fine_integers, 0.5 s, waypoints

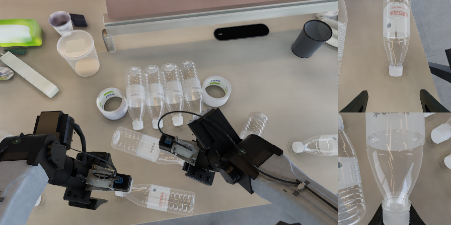R 226 -58 84, 19 36 -91, 89 -46 1, 30. L 196 149 105, -12 -38 -92, -96 29 1, 74. Camera 101 10 700, 40 -6 -91, -14 -99 0
22607,-5796,8449,-24618,-14983,-5278,2956,19564,14924,10483,16611,-22422,3377,7381

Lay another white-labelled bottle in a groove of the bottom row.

29811,-4670,14957,-28990,-6795,-6690,1460,19143,14736,9480,16198,-22461,3422,7430
